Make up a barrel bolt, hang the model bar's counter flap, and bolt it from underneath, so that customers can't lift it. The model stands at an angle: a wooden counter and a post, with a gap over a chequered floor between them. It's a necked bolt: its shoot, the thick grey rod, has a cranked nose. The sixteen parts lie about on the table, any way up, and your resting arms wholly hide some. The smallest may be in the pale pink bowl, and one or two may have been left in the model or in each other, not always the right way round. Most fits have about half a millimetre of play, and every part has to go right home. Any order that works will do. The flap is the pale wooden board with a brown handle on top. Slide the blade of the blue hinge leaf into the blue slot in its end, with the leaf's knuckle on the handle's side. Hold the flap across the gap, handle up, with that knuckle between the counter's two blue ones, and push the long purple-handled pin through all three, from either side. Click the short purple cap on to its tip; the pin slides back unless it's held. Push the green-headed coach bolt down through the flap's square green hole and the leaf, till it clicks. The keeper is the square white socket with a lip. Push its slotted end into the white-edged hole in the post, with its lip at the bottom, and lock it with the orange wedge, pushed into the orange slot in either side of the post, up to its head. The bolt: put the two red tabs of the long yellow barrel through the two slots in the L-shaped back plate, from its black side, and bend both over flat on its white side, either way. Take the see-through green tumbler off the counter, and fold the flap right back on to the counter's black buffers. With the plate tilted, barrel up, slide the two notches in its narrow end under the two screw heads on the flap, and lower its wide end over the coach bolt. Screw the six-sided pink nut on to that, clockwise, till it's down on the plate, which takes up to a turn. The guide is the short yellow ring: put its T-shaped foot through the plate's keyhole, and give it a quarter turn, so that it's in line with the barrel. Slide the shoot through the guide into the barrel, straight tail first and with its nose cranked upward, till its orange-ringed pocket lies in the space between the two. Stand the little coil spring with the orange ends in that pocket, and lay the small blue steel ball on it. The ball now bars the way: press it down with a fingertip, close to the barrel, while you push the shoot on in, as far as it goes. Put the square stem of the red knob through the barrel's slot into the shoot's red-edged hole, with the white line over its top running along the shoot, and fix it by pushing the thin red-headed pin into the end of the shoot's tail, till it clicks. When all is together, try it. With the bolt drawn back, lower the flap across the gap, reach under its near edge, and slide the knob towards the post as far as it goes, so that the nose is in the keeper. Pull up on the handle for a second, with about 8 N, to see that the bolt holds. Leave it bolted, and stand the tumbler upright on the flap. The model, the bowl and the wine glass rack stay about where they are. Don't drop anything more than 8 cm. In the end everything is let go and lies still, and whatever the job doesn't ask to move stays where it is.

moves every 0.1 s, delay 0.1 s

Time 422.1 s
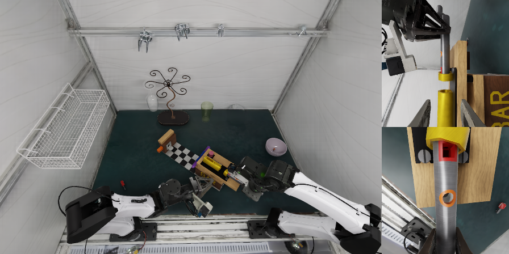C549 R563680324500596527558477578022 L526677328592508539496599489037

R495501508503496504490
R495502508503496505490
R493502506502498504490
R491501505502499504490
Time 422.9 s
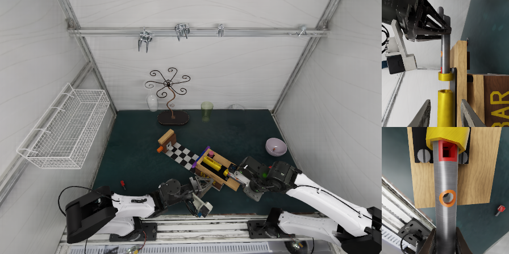C549 R563681325498596529557477579022 L526677328592508539496599489037

R485500509501501503490
R484500511
R486499510500500501490
R491498506
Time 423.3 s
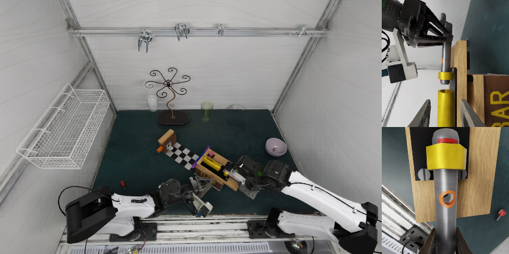C549 R558682328497595530559477578022 L526677328592508539496599489037

R497498501
hold
R501499498
R501499498
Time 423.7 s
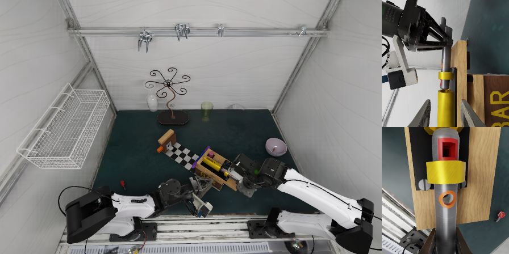C549 R558682329498595530559477578022 L526677328592508539496599489037

R501499498
R501499497
R501499497
R501499497
R500499498
R501499498
R501499499
hold
R500499498
R499500500499500499490
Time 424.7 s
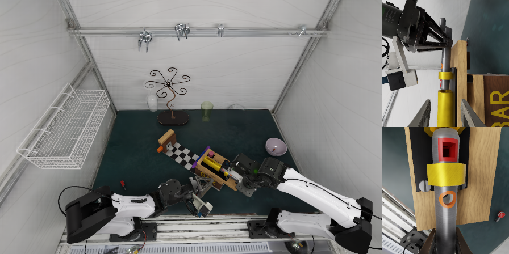C549 R557682329498595530559477578022 L526677328592508539496599489037

R499501501498500498490
R498500502497501498490
R498500502497500498490
R498501501
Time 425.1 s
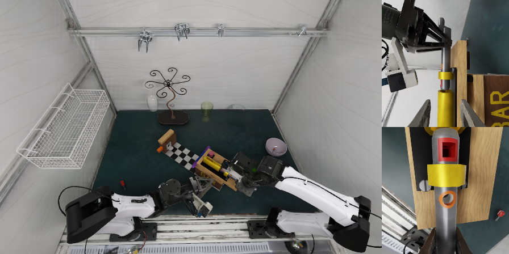C549 R557681329500596528558477578022 L526677328592508539496599489037

R499501500
R499502500
R499502500
R498502501
R497502502
R496502503
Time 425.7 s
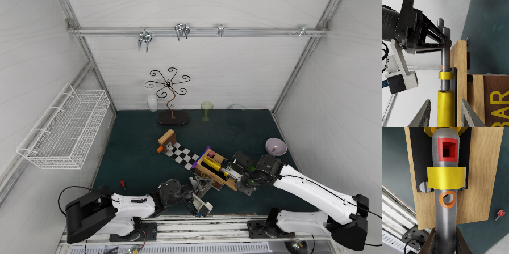C549 R557681329501596527558478578022 L526677328592508539496599489037

R495502503
R494502503
R494502503
R493502504
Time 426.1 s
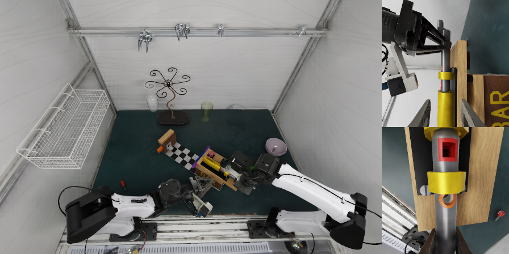C549 R556681330501596526558478578022 L526677328592508539496599489037

R492502505
R491502506
R490503507
R489504508
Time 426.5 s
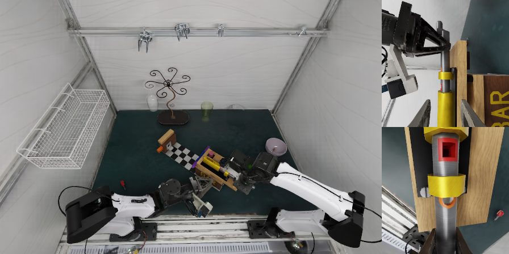C549 R556681330503597525558478579022 L526677328592508539496599489037

R486504509
R484505511
R482505513502499503490
R480505515503500504490
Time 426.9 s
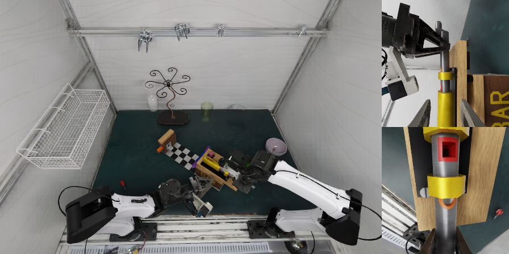C549 R556681330505597524557478579022 L526677328592508539496599489037

R478504516503499504490
R476504517504499505490
R474503519505499506490
R474503519505500507490
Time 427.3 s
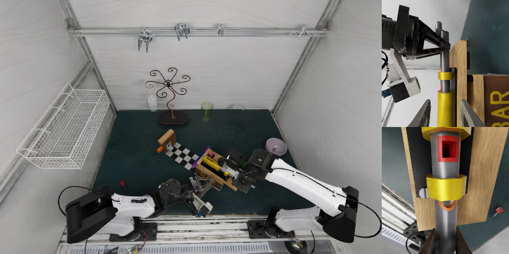C549 R556681330508597522557478579022 L526677328592508539496599489037

R474504519506499508490
R474503518506499509490
R484500511504499506490
R486501509504499506490
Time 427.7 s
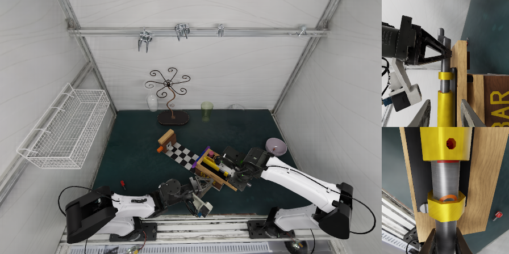C549 R552682333507597523557478579022 L526677328592508539496599489037

R486501509504499506490
R486501509504499506490
R486501509504499506490
R486501509504500506490
R487501509504500505490
R487500509503500505490
R487500508503500505490
R487500508503500505490
R487500508503500505490
R487500508503500505490
R487500508503500505490
R487500508503500505490
R487500508503500505490
R493501505502500502507
R497502502500500500500
R499502501499500499500
R499502501
R499502501
R496502502
R494502504
R492502505
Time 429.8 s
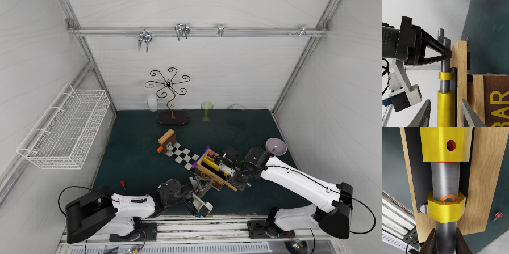C549 R552682333507597523557478579022 L526677328592508539496599489037

R491502506
R490501506
R489501506499501500500
R491502505
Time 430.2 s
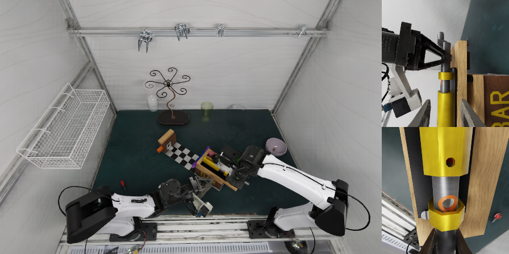C549 R550682334508597522557478579022 L526677328592508539496599489037

R493502503
R495501502
R496501502
R496502501
R496501501
R496501501
R496501501
R496501501
R496501501
R496502501
R496501501
R496501501
R497502503500499499500
R499502505501497497500
R499502505501497497500
R499502504501498498500
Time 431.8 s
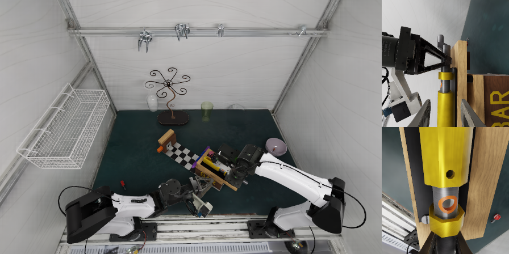C549 R549682335508597522556477580022 L526677328592508539496599489037

R499502504
R499502504
R499502504
R499502504
R499502504
R499502504
R499502504
R499502504
R499502504
R499502504
R499502504
R499502504
R499502504
R499502504
R499502504
R499502502500499499490
R499502500499500499490
R499502500499500499514
